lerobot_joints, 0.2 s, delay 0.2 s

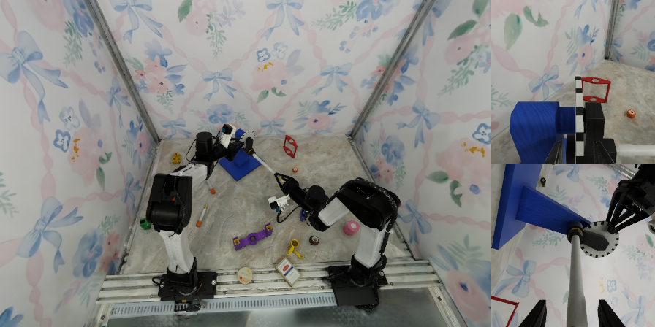R joints 33 111 27 84 -5 -114, 365 -54 142, 79 61 2, -26 31 91, 41. L joints -10 109 69 27 40 8, 502 107 220, 61 -77 -17, -78 -62 2, 24. Camera -123 113 859, 62 -3 -78, -5 -100 1
{"right_j1.pos": 32.8, "right_j2.pos": 110.7, "right_j3.pos": 27.2, "right_j4.pos": 84.4, "right_j5.pos": -4.7, "right_j6.pos": -114.3, "right_grip.pos": 44, "left_j1.pos": -9.5, "left_j2.pos": 109.1, "left_j3.pos": 68.5, "left_j4.pos": 27.2, "left_j5.pos": 40.3, "left_j6.pos": 8.1, "left_grip.pos": 26}

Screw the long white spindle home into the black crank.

{"right_j1.pos": 32.8, "right_j2.pos": 109.5, "right_j3.pos": 27.3, "right_j4.pos": 83.6, "right_j5.pos": -4.7, "right_j6.pos": -114.4, "right_grip.pos": 46, "left_j1.pos": -9.5, "left_j2.pos": 109.1, "left_j3.pos": 68.5, "left_j4.pos": 27.2, "left_j5.pos": 40.3, "left_j6.pos": 8.1, "left_grip.pos": 26}
